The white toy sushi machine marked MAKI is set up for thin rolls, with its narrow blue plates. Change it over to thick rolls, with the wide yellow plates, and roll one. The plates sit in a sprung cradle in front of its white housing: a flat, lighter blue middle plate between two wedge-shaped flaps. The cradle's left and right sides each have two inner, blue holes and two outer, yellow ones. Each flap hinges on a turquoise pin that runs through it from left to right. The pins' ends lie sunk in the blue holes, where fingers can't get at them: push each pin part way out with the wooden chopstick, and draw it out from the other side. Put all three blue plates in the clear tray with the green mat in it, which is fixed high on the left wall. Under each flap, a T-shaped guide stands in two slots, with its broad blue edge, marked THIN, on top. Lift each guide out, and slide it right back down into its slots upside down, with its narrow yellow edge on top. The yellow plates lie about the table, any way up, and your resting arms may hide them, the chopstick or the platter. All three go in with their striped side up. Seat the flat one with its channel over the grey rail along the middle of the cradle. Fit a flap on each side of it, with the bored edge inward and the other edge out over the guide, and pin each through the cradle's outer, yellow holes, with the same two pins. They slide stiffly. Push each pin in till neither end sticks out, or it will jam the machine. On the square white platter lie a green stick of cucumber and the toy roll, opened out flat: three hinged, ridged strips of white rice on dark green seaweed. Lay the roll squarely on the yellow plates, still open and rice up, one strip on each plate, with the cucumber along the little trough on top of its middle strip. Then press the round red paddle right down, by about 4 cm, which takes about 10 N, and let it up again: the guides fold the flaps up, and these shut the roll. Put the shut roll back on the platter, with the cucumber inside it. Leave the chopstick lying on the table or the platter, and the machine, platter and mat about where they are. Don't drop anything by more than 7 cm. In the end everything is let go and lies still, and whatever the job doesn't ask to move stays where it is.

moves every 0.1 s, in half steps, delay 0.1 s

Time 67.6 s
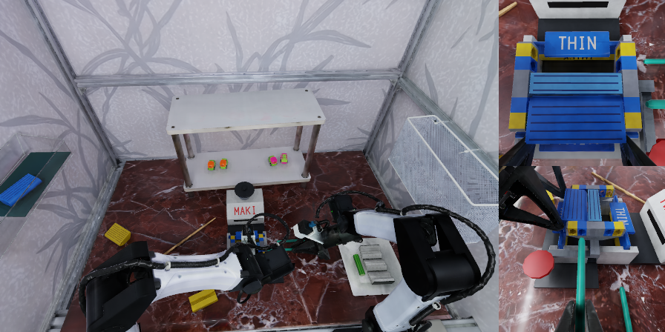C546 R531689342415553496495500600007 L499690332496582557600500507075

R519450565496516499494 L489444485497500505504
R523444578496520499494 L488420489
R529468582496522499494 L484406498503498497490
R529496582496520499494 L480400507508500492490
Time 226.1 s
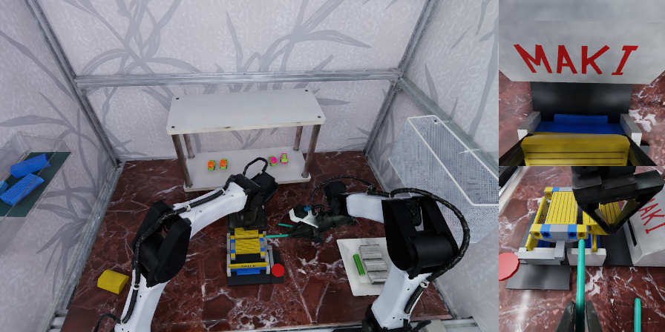C546 R530688354416554495494501600007 L496690362496598519600502509076

L501500480493506494490
L502500478493506494490
L501500480493506496490
L500498485494504499490
L501500490
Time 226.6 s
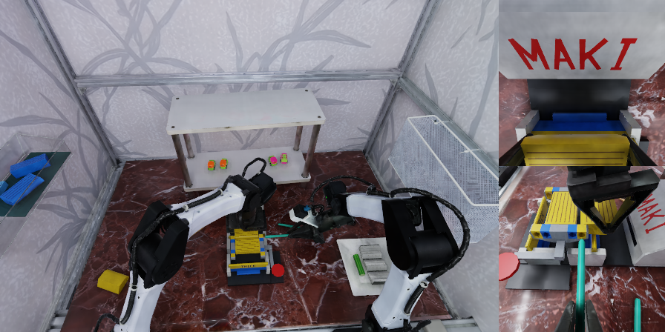C546 R530688354416554495494501600007 L496690361499598519600500507076

L500498492
L498498493
L497500495
L497500497
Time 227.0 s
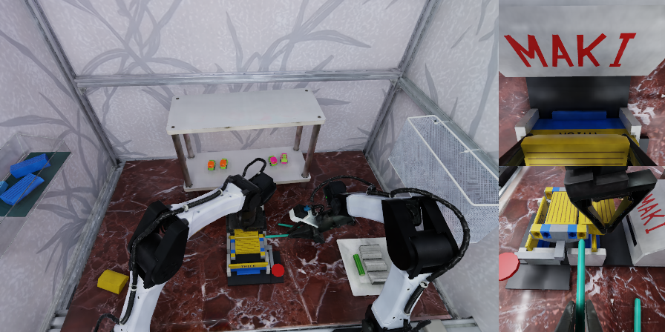C546 R530688354416554495494501600007 L497690360499598517600500506076

L499500498
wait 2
R498500500
R494500500
R492498500
R487498501
R485498500
R485498500
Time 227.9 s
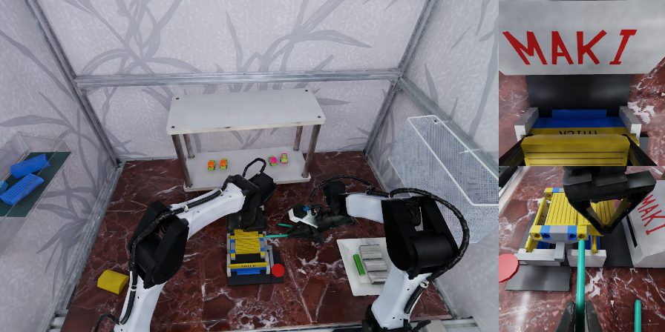C546 R529688354416554494494501600007 L497690360500599517600499506076

R489498501
R494498500
R496500501
hold
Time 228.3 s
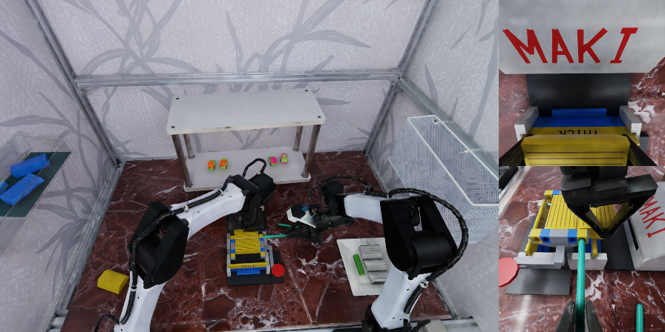C546 R528688354416554494494502600007 L497690359499599517600500507076

hold
hold
hold
hold
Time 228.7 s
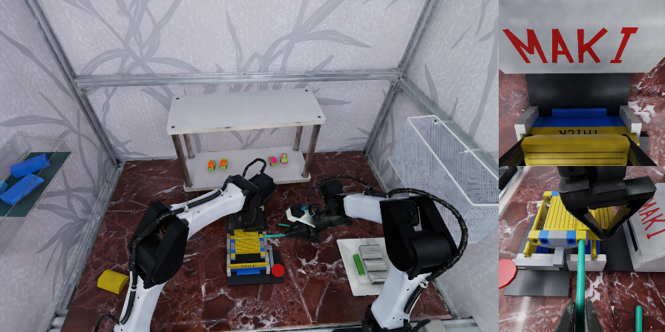C546 R527688354416553494494502600007 L497690359499599517600500507076

R497500497
R492500498
R488500499
R487498501
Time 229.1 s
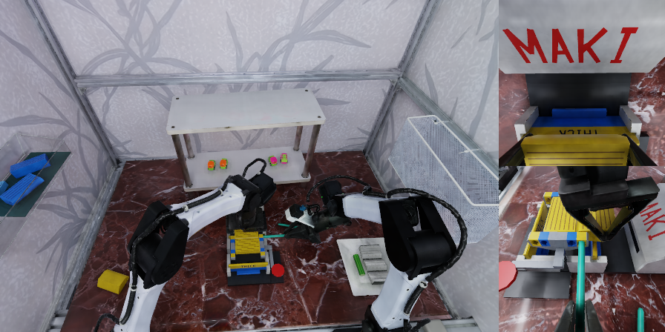C546 R526688354416553494494502600007 L497690359499599517600500507076

R485498500
R485498502
R489498501
R489498501
